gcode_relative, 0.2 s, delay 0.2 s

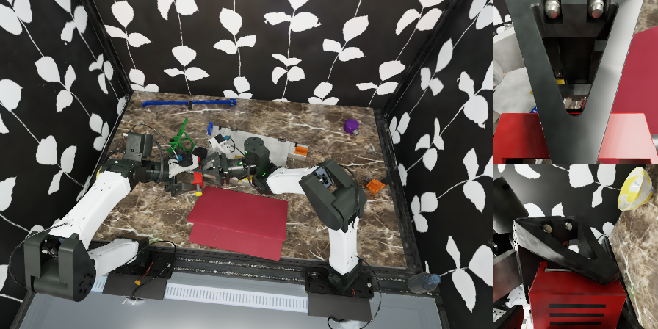R 233 143 203, -24 97 -2, 19 3 -98, 72. L 235 154 187, 31 -79 -52, -95 -24 -19, 78. Camera -175 -28 909, 54 4 -84, 9 -100 2

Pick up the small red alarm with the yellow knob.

T1 G91 G1 X0.1 Y0.1 Z-1.4 A-0.1 B0.5 C0.0 S30.2
T2 G91 G1 X0.3 Y0.6 Z0.1 A0.0 B0.1 C0.1 S36.4
